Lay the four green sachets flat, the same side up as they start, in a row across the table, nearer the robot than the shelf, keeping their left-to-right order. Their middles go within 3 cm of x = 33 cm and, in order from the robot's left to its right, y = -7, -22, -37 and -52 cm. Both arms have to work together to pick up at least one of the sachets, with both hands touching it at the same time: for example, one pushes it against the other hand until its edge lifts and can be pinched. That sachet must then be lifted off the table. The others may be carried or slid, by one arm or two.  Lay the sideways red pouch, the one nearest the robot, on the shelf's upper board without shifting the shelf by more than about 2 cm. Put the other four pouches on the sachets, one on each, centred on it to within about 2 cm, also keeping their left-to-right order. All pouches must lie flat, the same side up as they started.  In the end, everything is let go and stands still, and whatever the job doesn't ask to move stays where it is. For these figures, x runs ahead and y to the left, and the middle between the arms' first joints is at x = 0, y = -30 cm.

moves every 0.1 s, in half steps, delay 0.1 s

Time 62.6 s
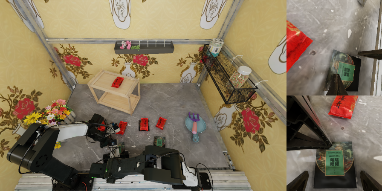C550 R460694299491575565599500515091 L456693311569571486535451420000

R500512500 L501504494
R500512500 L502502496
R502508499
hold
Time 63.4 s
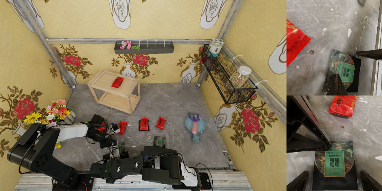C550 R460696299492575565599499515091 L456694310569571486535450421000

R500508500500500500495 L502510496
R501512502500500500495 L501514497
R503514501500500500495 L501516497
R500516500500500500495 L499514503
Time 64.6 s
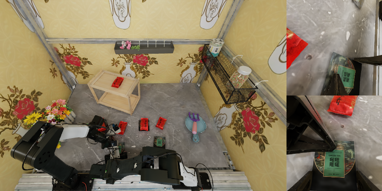C550 R460697299492574566599498514076 L458695310573567486532449420000

R502516499 L485522495499498513500
R502516499 L485520495499498513500
R502516499 L485520495499498513500
R502516499 L483520496499498513500
R502516499 L483520496499500513500
R502516499 L485520495499500513500
R502516499 L485520495499498513500
R502516499 L485520495499498513500
R502516499 L483520496499498513500
R502516499497498499506 L475502497499500513506
R502516499 L464484499499500513500
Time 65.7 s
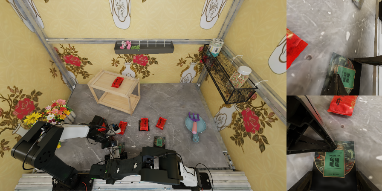C550 R460697299492574567599498514076 L458695310573567486532449420000

R502516499 L449458502502490518500
R503516498 L438432511508480521500
R506490498495498496500 L448414538520460528500
R508464497495498496500 L458414553523444535500
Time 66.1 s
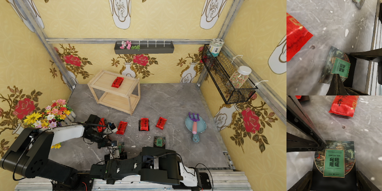C550 R460697299491573567599500514076 L452687311570571494541453421000

R508426497495498496500 L485438576520428539500
R506388498494498499500 L504458595520418542500
R531358511495494503500 L521478610521414541500
R559342522496492505500 L523480625529410538500
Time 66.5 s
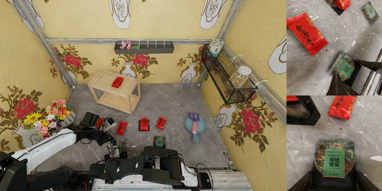C550 R461691299493574566599496515076 L453680316557581514564467431000

R597380533498490504500 L519482630533412533500
R622428543499492498500 L514482626536416530500
R621476541497490495500 L506488610537426524500
R598492535497490499500 L502492596536436520500
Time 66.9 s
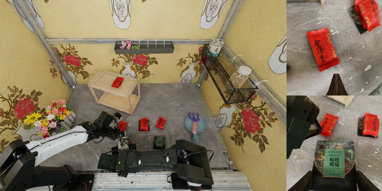C550 R477675304491574566598497518076 L460682327534588534587485453000

R569490530497488507500 L493494574534446516500
R551486524498488511500 L488492560532454513500
R535482521499490513500 L490482551529466508500
R522482517500490512500 L491476546525474505500
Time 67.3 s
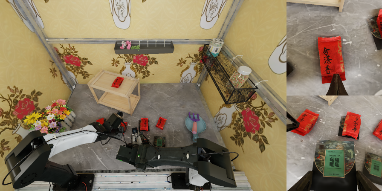C550 R493678309492576564598493521075 L461687332516587547596497472000

R508480509500492512500 L491474541521480503500
R500480507500494512500 L495474537518486503500
R493478504500496512500 L495474534518488503500
R492478503500498512500 L497474533517490501500
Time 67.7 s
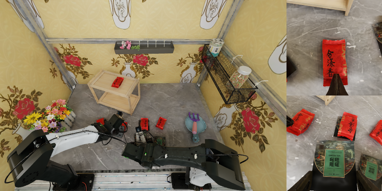C550 R496678310490576564597493523075 L460687333514586549597498476000

R491478501500498512500 L497474533515492502500
R492478503500498512500 L498476530515492502500
R494478502499498510500 L498476530515492502500
R494478502499498510500 L498476530515492502500
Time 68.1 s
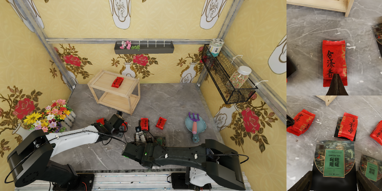C550 R495678310489576564597494524075 L460687333514586550597498477000

R494478502499500510500 L496476531515492502500
R494478502500500512500 L495476529514492503500
R494478502500500512500 L497476528514492503500
R494478502500500512500 L497476528514492503500
R494478502500500512500 L495476529514492503500
R494478502500500512500 L495476529514492503500
R494482502499500510500 L495476529515492505500
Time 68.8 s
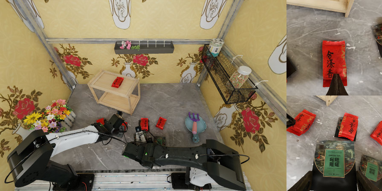C550 R495677310487575564597496524075 L461687334514585550597498477000

R497490502 L495476529515492505500
L495476529514492503500
L497476528514492503500
L497476528514492503500
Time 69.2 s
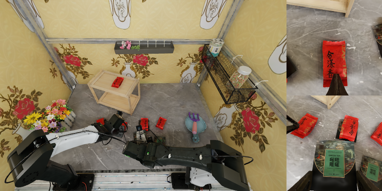C550 R495676311486575564597498524075 L460687334514585550597498477000

L497476528514492503500
L497476528514492503500
L497476528514492503500
L497478525514494503500
L496484519511496502500
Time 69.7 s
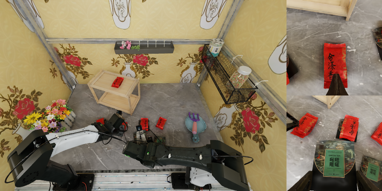C550 R495676310485576564597498524075 L460685335512584553598499479000

L498492511507498503500
L498494508
L499496506
L499496506
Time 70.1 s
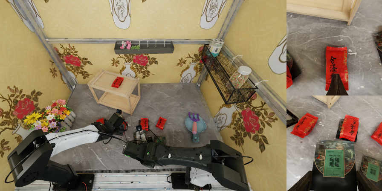C550 R495676310485576564597498524075 L460684336511583555598500480000

L500496504
L502498506503500501540
L503498508503500501540
L504502509503500501540
L504504509504500500535
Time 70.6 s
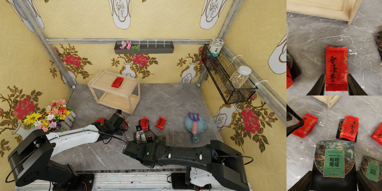C550 R495676310485576564597498524075 L460685337510583554598501480046

L504512509504500500527
L503518508504500500510
L500536504
L496550500
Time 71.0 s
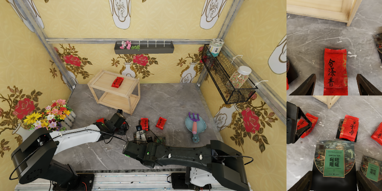C550 R495676310485576564597498524075 L461686338511582556598500480073

L492558495
L492554495
L497536499
L498524501
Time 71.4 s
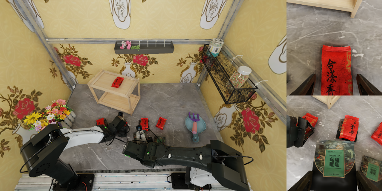C550 R495676310485576564597498524075 L461694337510583555598501480073

L498514501
L494510499
L492510495
L491510494
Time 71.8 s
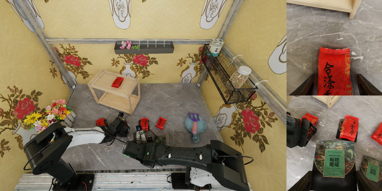C550 R495676310485576564597498524075 L462695339512582556598500480073

L490512492
L488512493
L487512491
L487512491
L487512491
L487512491
L487512491
L490510492
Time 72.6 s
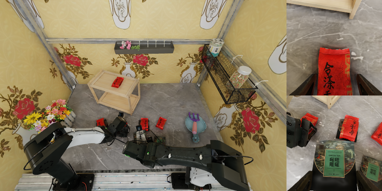C550 R495676310485576564597498524075 L461696338512582556598500480073

L493504497
hold
hold
L499502498500500500495
L499502498500500500495
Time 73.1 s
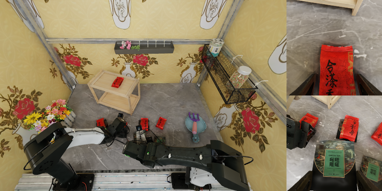C550 R495676311485575564597498524075 L461697338511582556598500480072

L499502498500500500491
L499502498498500501491
L499502498498500501491
L499502498498500501491
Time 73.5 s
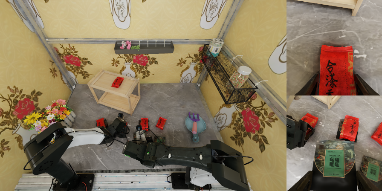C550 R495676311485575564597498524075 L461697338511582556598500480059

L499502498498500501491
L499502498498500501491
L499482498498500501491
L499464498498500501491
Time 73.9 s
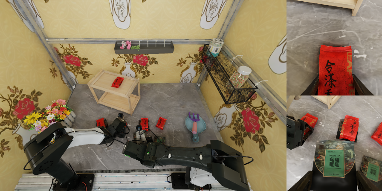C550 R495676311485575564597498524075 L461697338511582556598500480051

L493424497498500501495
L491386501500500500495
R486498511500502500500 L452370500502502496495
R473498524500504500500 L411382491502502496506
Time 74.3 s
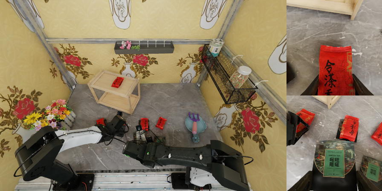C550 R494675311485575564597499524075 L460684338511581557598500480051

R445498552499508498500 L359434476
R429508567498512494500 L340480462492508505500
R409514587498514494500 L350512456488514508500
R399516595497516492500 L370516460491520504500
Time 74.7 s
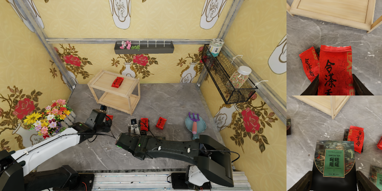C550 R482672322487574566599502517075 L433676336507581558599501488051

R404532595497516492500 L402506470496522500500
R413550587496516491500 L423502476499524498500
R445582559494514487500 L447498480500524496500
R468604539494516487500 L456498483500524496500
